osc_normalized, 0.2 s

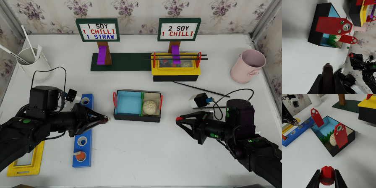R 251 -145 100, 43 78 -45, 74 -59 -32, 22. L 253 134 110, 28 -77 -57, 24 -52 82, 18. Camera 8 -9 717, 49 0 -87, 0 -100 0

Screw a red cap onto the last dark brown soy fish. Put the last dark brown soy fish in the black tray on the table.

[0.149, 0.250, 0.113, 0.149, -0.323, 0.348, 0.61, 0.086, -0.113, 0.070, -0.146, -0.439, -0.265, 0.72]
